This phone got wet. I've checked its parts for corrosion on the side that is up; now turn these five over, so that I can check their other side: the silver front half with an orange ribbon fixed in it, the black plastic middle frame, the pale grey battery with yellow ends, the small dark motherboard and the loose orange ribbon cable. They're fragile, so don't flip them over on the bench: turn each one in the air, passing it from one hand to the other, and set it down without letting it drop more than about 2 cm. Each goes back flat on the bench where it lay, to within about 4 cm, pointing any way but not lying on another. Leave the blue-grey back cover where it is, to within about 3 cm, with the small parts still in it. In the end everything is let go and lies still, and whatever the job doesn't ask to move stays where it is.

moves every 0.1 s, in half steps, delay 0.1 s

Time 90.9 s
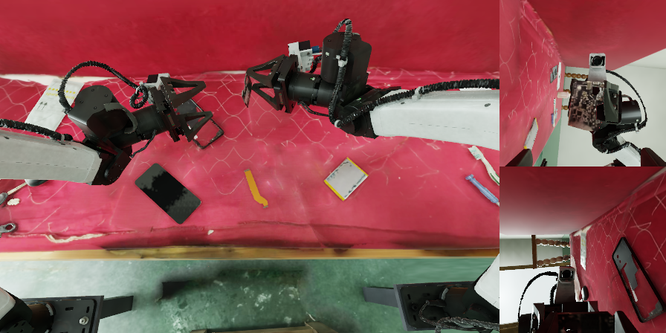C566 R500603346413523544523597495042 L480603333590501544496401510079

R478446498510506548500 L518534511489494506500
R488458500507502530500 L513508504496496501500
R494476501504500513500 L509484497502500498500
R496478499507500507500 L507486497
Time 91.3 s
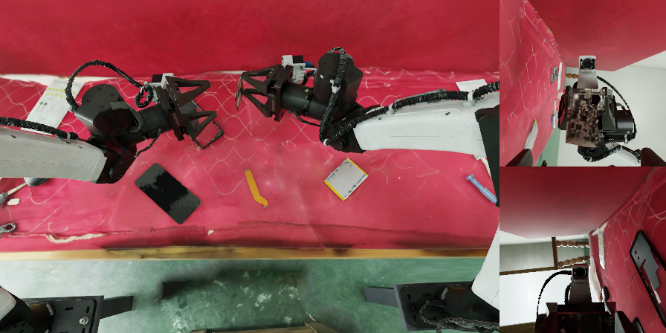C566 R497604344411512545509599490042 L481604333590501544496401510079

R496478499507500507490 L506486499
R496476501507500507490 L506486499
R496476501507500507504 L506486499
R496476501507500507500 L506488499
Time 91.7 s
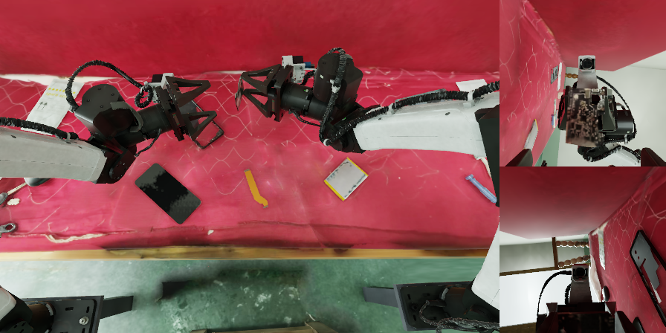C566 R497604344411513545509599490042 L481604333590501544496401510079

R496476501509500508500 L506486499
R496476501509500508500 L506486499
R496476501509500508500 L506488499
R496476501509500508500 L506486499
R496476501509500508500 L506488499
R496476499507500505500 L506486499
R498480500507500505500 L506486499
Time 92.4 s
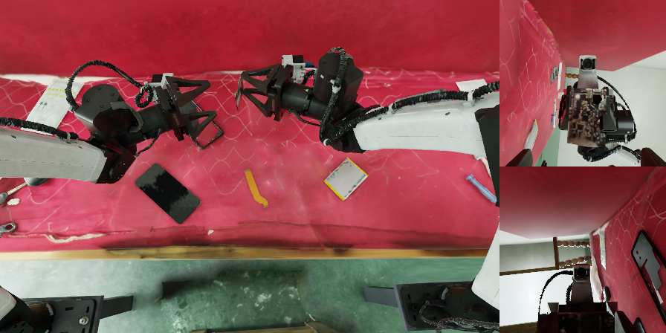C566 R497604345411511545508599491042 L481604333590501544496401510079

R498486500 L506488499
R498488502 L506486499
R500490500 L506486499
R500492500 L506488499
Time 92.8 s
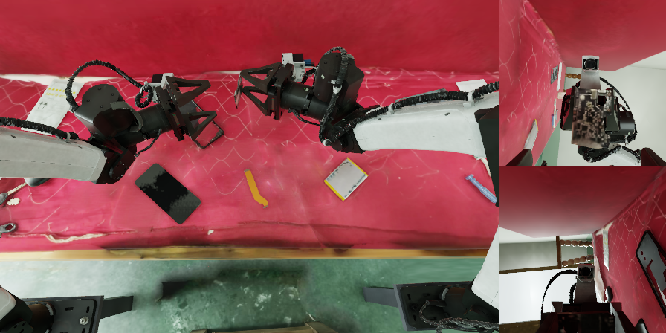C566 R497602344411510545507599492042 L481604333590501544496401510079

R500492500 L506488499
R500494500 L506488499
R500494500 L506488499
R500494500 L506488499
R500494500 L506488499
R500494500 L506488501
R500494500 L504488501
R500496500 L499488504
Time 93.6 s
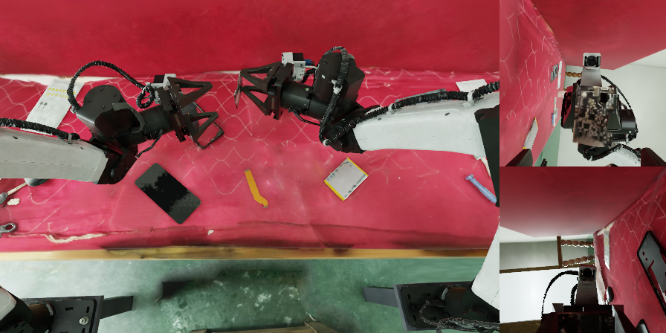C566 R497602345411509545506600493042 L482604333590501543497401511079

L499488506
L497488506
R500498500500500500490 L499490506
R500498500500500500504 L499490506
L499490506
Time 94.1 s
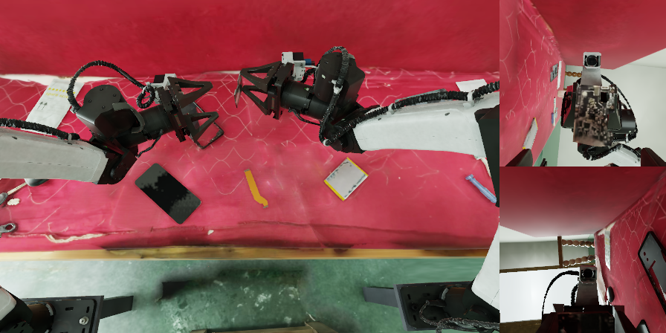C566 R497602345411509545506600493042 L483603333590501543496401510079

L497490506
L497490506
L499490504
L499492504
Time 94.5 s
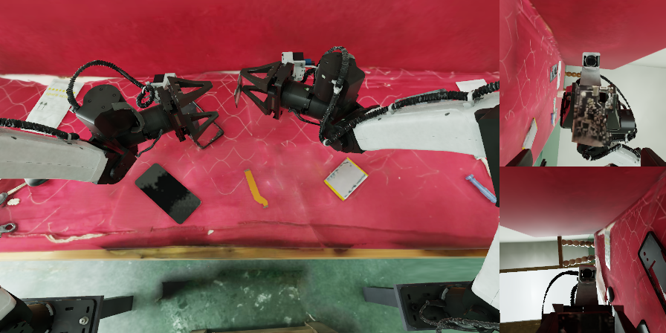C566 R497602345411509545506600493042 L483603333590501543496401510079

L499494504
L499494504
L499494504
L499494504
L500496502
hold
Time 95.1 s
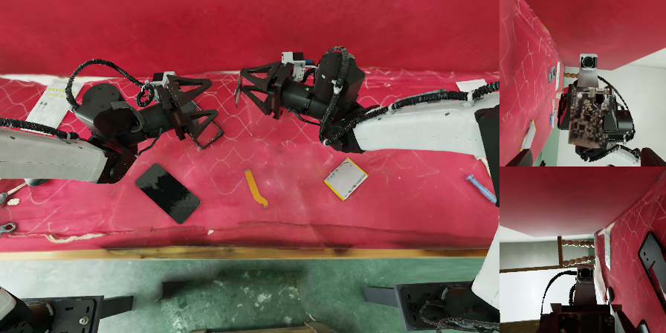C566 R497602345411509545506600493042 L482602333590500544496401509079

R500500500500500500490
R500500500500500500504
hold
R491500492500496500500 L514502499506494503500
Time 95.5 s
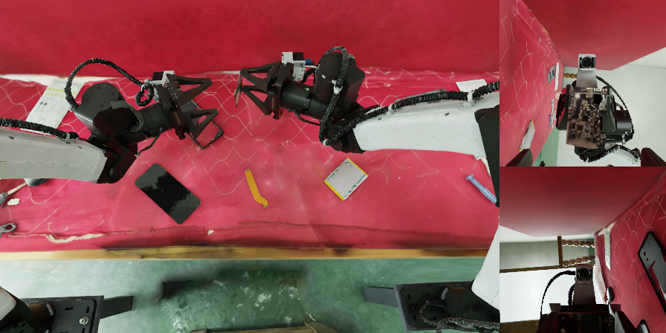C566 R497602345411509545506600493042 L482602333590500544496401509079

R481500482500494500500 L529500497511488506500
R477500480500494500500 L536500490513488506500
R479500480500494500500 L535500488513490506500
R486502485 L524500492513492506500
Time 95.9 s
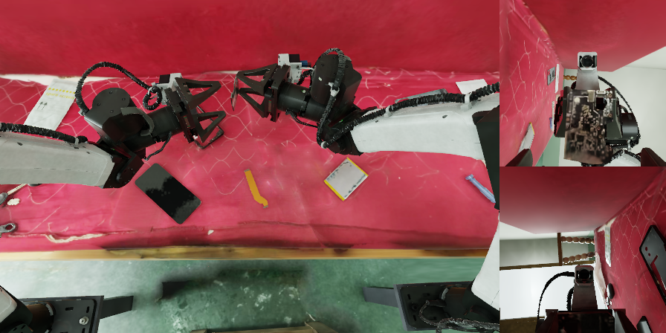C566 R494602342410509543506600493042 L488602331589500546496400507079

R491500492500496500500 L515500497511494506500
R495500495 L509500497509496506500
R497500495 L507500497509498504500
R498500498 L505500495506500503500
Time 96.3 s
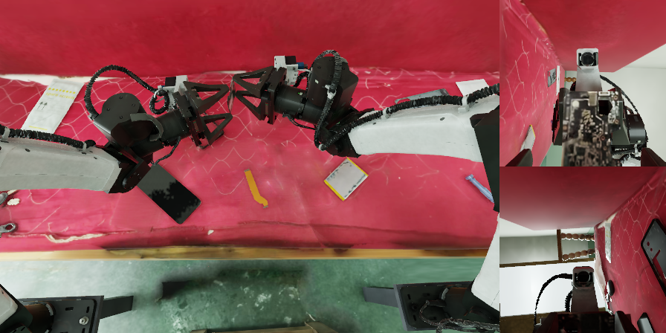C566 R493602341410509542506600494042 L491602330588500548498400504079

R500500502 L505500493504504503500
L503500494
L503500496
R500500502500500500490 L503502496
R500500502500500500504
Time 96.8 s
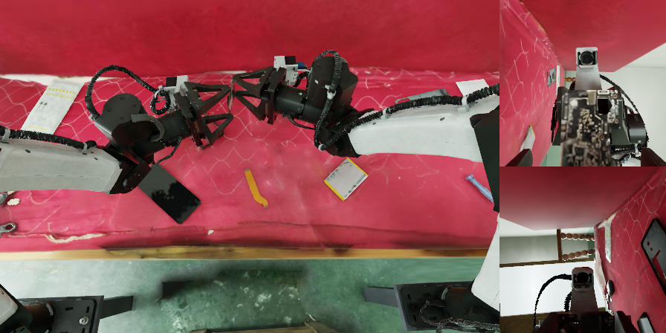C566 R493602341410509542506600494042 L491601330588500548498400504079

hold
hold
hold
hold
hold
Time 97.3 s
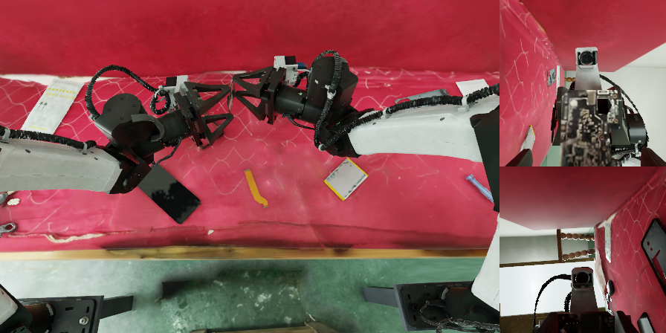C566 R493602341410509542506600494042 L491601330588500548498400503079

hold
hold
L500504498
hold
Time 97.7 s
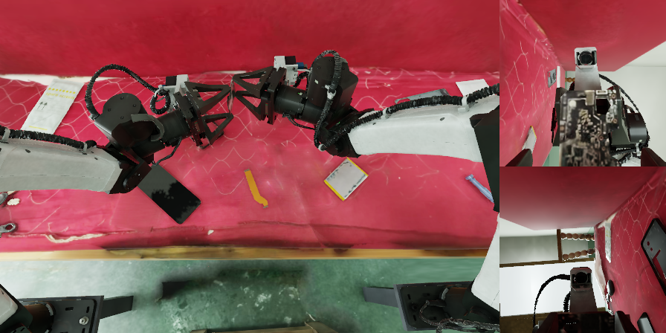C566 R493602341410509542506600494042 L491601330588500548499400502079

L500502498498500500495
L500502500498500502495
L500502500498500502490
L500500500498500500490
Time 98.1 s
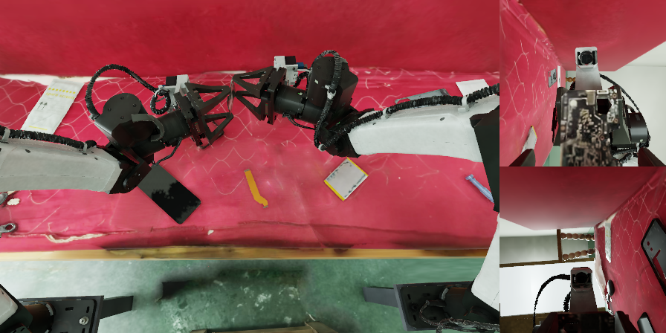C566 R493602341410509542506600494042 L491602330588500548499400502074

L500498500500500500490
L500498500500500500490
L500494500500500498490
L498494500500500498490
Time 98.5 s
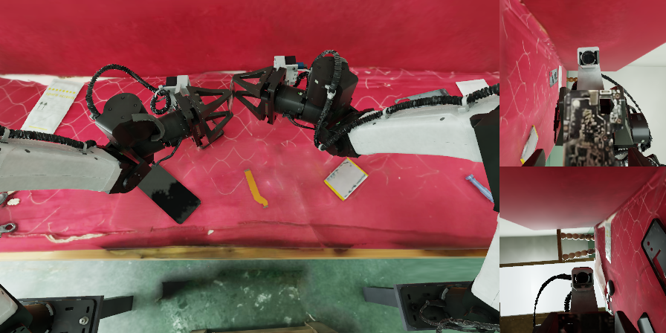C566 R493602341409508542506600494042 L491602330588501548500400503059

L498492500500500498490
L500494500500500498490
L498496500500500498490
R500498500500500500490 L498498500500500498490
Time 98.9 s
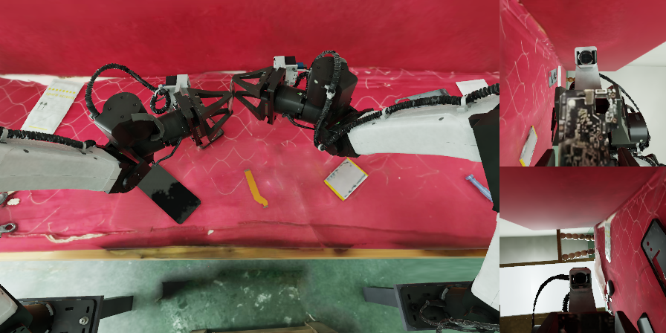C566 R493602341410509542507600493042 L491601330588500548499400502045

R500498500500500500504 L498498500500500498492
L498498500500500498493
L498498498500500498495
R502500500500500500537 L500500500
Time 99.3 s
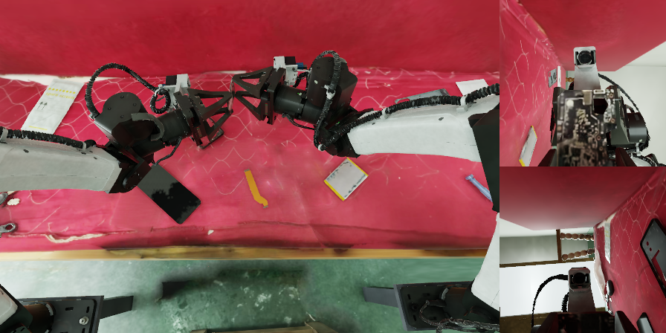C566 R493602341410509542507600493042 L491601330588500548499400502042

R502502500500500500537
R500500500500500500522
R500500498
R519492485502496500500 L498512502503504515490
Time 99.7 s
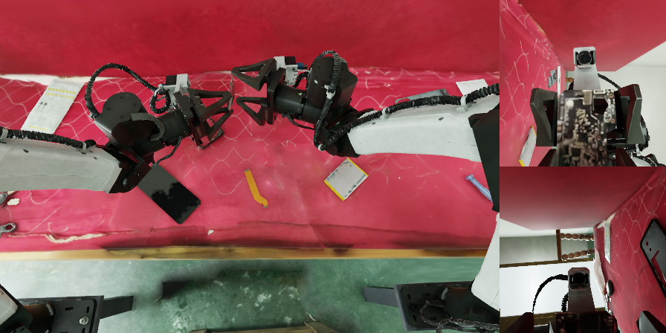C566 R493602341410509542507600493078 L491601330588500548499400502042

R540484471504494501500 L493524503507508532490
R579514445487496483500 L502538502513514553490
R617534427473500469500 L510544500519516566490
R642528420466508453500 L513548508524514580490
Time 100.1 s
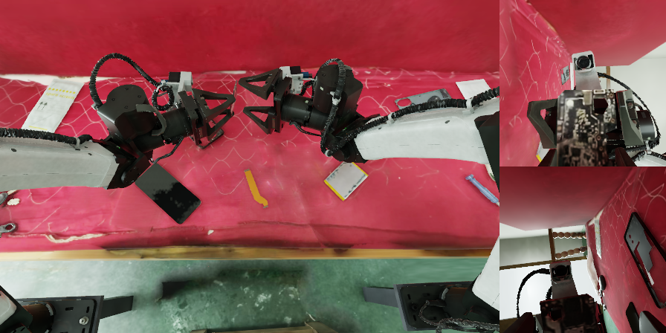C566 R499608337410517541512598486078 L493603330589510545513401497042

R649532417464512443500 L512560512525512588490
R642544410459512436500 L514590513521512597490
R637564405453512431500 L517618507518514603490
R632562412452512428500 L515620505520516605490
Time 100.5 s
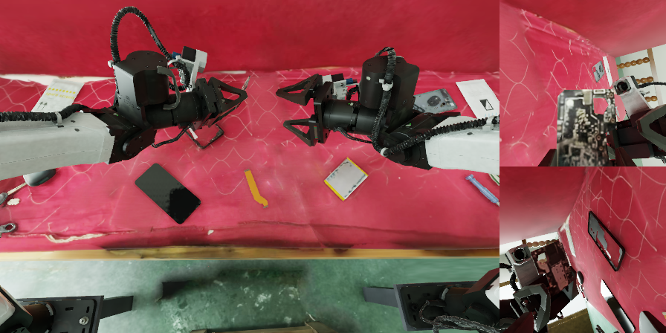C566 R519606328419541542531590470078 L498603333584534542546414478042

R629550417452514426500 L511626506519514607490
R630540420453514424500 L505630507521514611490
R631524418455514425500 L503620509523514612490
R638540409447514419500 L502612511523514612490
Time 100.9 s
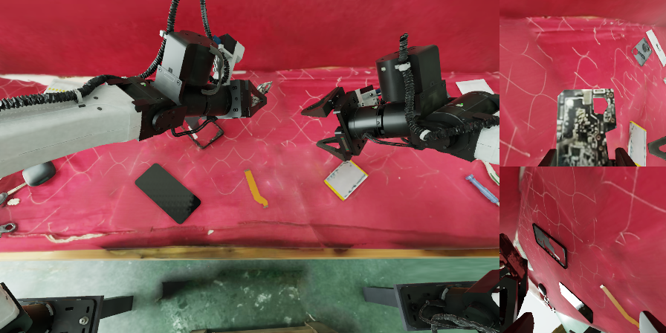C566 R534611319439572535553569450078 L507608336569558543573446458042

R646558400440514414500 L498612510523514610490
R642552401438516414500 L500620512518512603490
R639546403438518416500 L502630513515512596490
R623536412445516423500 L500654514505508574490
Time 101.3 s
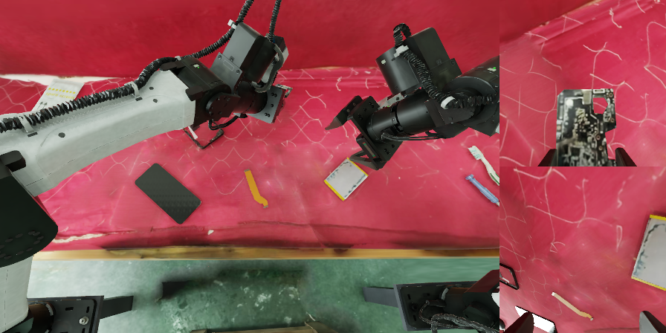C566 R549614311470593520566536434078 L516613339547573550582486444042

R608524420451514432500 L494676511494502554490
R585516434461512448500 L488658512492498533490
R568512447469510460500 L493626517495494517490
R542504461482504478500 L482610509495494515490
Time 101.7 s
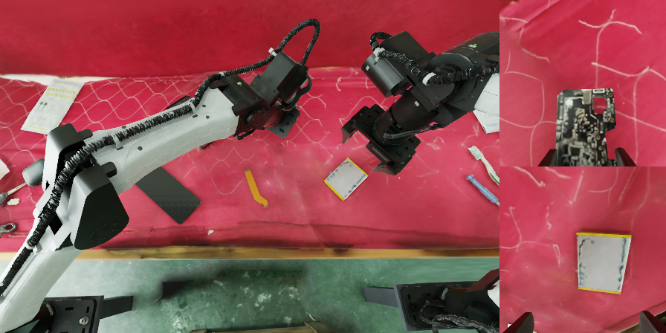C566 R559617307494600505567507426078 L521630340535580549579503439042

R521494475491500492500 L479604506496494513490
R516494477493498495500 L479600504496494511490
R516494477493498495500 L475608502496494513490
R516494477493500495500 L472604499493494515490
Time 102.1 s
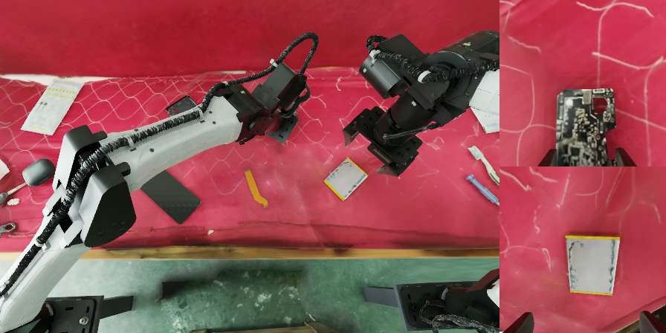C566 R560617306497600503567504425078 L522635340534580549579503439042

R516494477493500495500 L470594497493494517490
R516494477493500495500 L478552500494494511490
R516494477493498495500 L486518501495494505490
R516494477493498495500 L486518501495494505490
R516494477493500495500 L484520501495494505490
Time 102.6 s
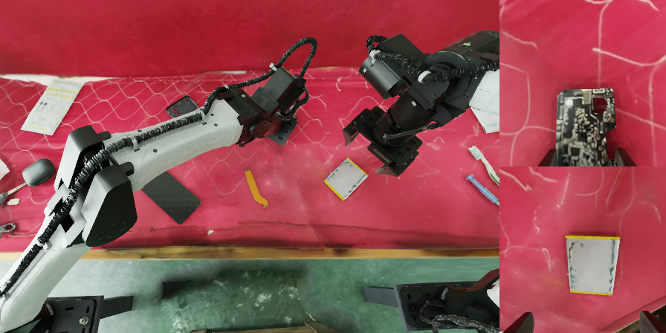C566 R560617306497600503567504425078 L522637340534580549579503439042

R516494477493500495500 L482526499495494507490
R516494477493500495500 L482530499495494507490
R516494477493498495500 L482530499495494507490
R516494477493498495500 L482530499495494507490
R516494477493500495500 L482530499495494507490
R516494477493500495500 L480530498495494507490
R516494478493500495500 L482528499495494507490
R516494477493500495500 L482528499495496507490
R516494477493498495500 L482528499495494507490
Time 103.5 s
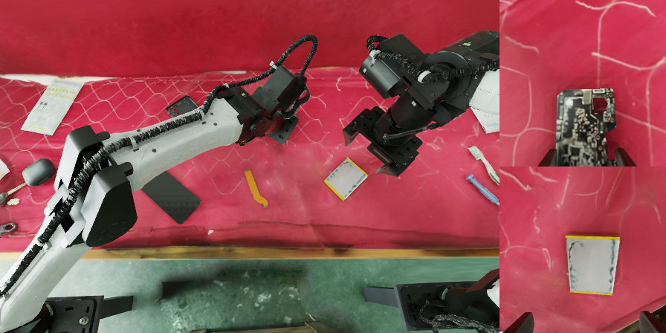C566 R560617306497600503567504425078 L522636340535580549579503439042

R516494477493500495500 L484528499495494507490
R516494477493500495500 L484526501495496507490
R516494477493500495500 L484526501495496505490
R516494478493500495500 L486524501497494506490
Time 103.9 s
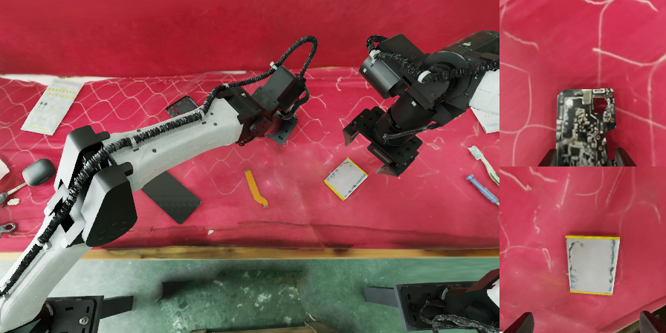C566 R560617306497600503567504425078 L522636340534581549579504439042

R516494477493498495500 L487524504497494506490
R514494480495498495500 L487524504497494506490
R513494482495500495500 L487524504497496506490
R513494482495500495500 L487524504497496504490
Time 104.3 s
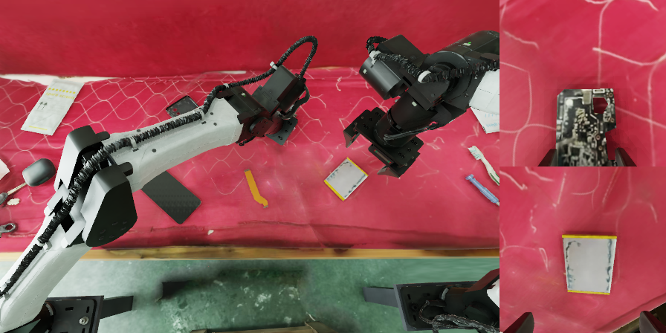C566 R561617305498600501567503425078 L522636340534581549579504439042

R513494482495500495500 L487524504497494504490
R513494484 L487526502497494506490
R511494484 L487526502497496506490
R511494484 L487524504497496504490
R511494486 L487526504497494506490
R513494486 L487526504497494506490
R513494486 L487524504497496504490
R511494484 L487524504497494504490
R511494486 L487526504497494506490
R511494484 L487526502497496506490
R511494484 L487524504497496504490
R507508497504498501511 L491514504498496502526
R501522508511496504511 L495504505500498498526
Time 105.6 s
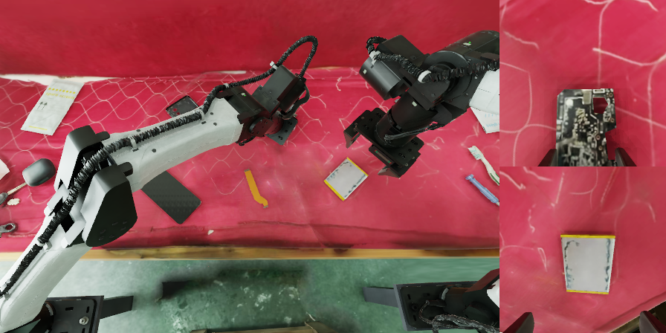C566 R561617305498600501567502425080 L522636340534581549579504439046

R503532505510494502506 L493504505500498498518
R509536497508494499500 L493502505
R509524494502496498500 L491478503501496496500
R508514491498500498500 L489448502503496494500
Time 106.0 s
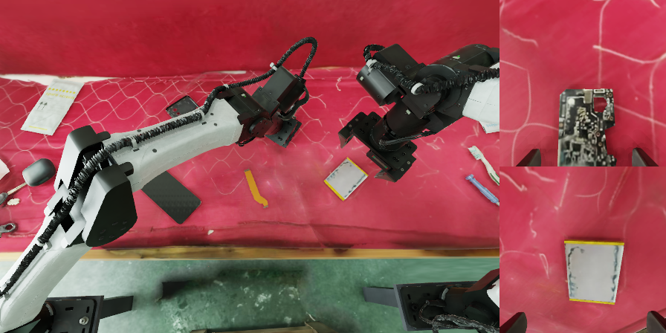C566 R560622306496600504567505426088 L522637340534581548579504439067

R508506491 L487412496504498489500
R508506489 L486380489503498484500
R508506489 L497338483497498459500
R508506489 L510316479490500433500
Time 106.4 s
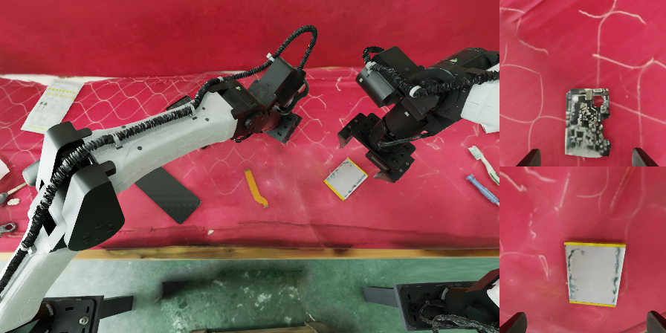C566 R560622306496600504567506426088 L521627339537579550579502439067

R508506489 L500350465470500417500
R508506489 L497382461456502407500
R508506489 L490420454445504409500
R508506489 L488436451443508411500
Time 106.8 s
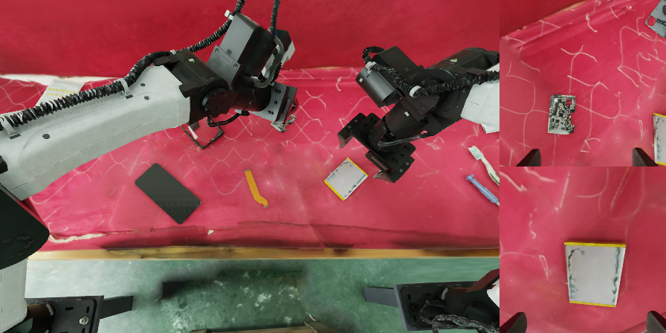C566 R560622306496600504567505426088 L518606334561568541575467443067

R508504491 L489436445443510413500
R505500497 L488424443447510411500
R504498499 L486414445451510410500
R502496500 L481408446453508410500
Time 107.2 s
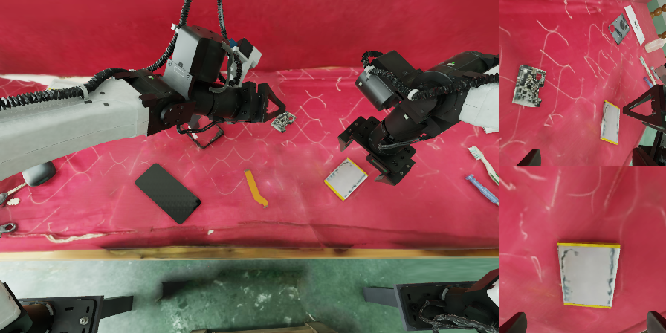C566 R561623305497600503567504426088 L512605327582552524558428462067

R502496500 L477412449456508415500
R502496500 L472414450458508419500
R502496500 L472444454458508427500
R502496500 L469472456455506433500
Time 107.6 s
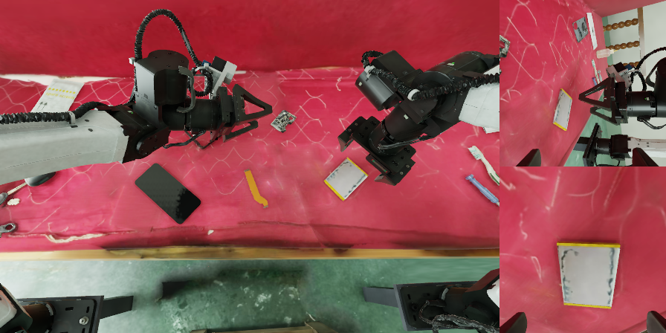C566 R561623305497600503567504426088 L507601320595527516529405486067

R502496500 L471480460460504442500
L472488464462502449500
L474500477469498460500
L476508488473496469500
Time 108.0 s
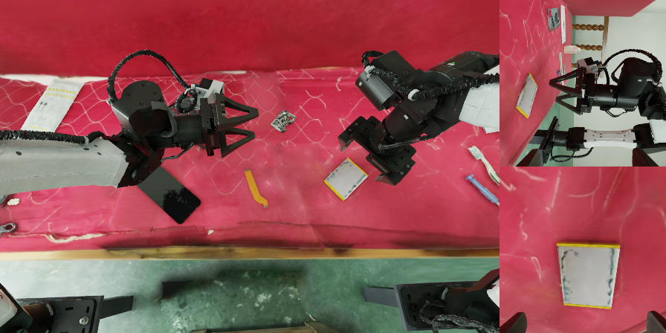C566 R561623305497600503567504426088 L503600315599505515504400507067

L487504496483498483500
L498502502493500495500
L497504504
L497506504
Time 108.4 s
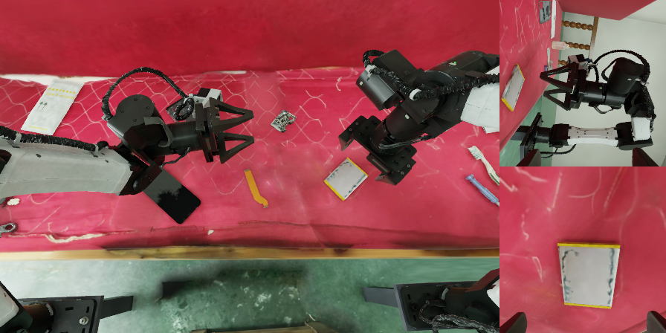C566 R561623305497600503567504426088 L502600313599498515496401515067

L497506504
L497506504
L497506504
L497506504
L497506504
L497506504
L500506502
L500506500
L500506500
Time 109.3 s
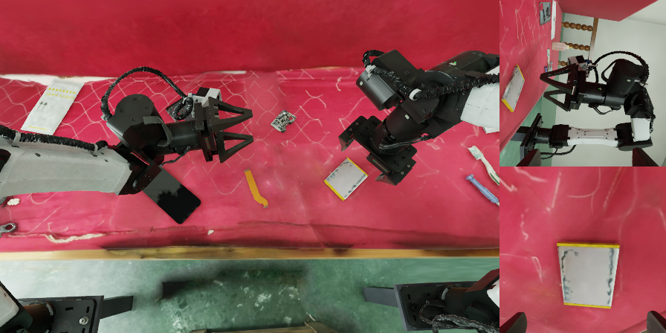C566 R561623305498600503567504426088 L502600314599498516496401515067

L500506500
L500506500
R500528500496500497500 L500506500
R502558500494502497500 L502506498
R502584500491502494500 L502506498
R500604502491502494500 L500504498
R499598506493502495500
R499582506494502497500
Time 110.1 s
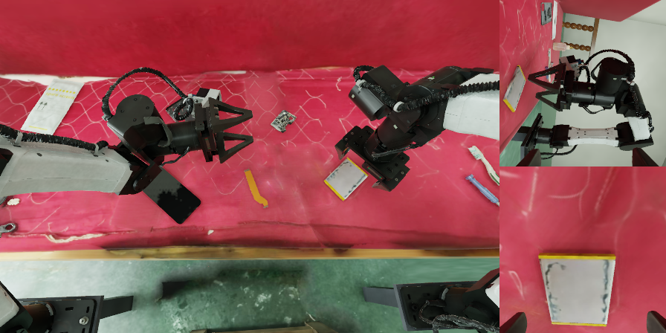C566 R562632303500600498567498426088 L502600314599499516496401515067

R496564509
R497560508
R500558502
R502558498496502497500
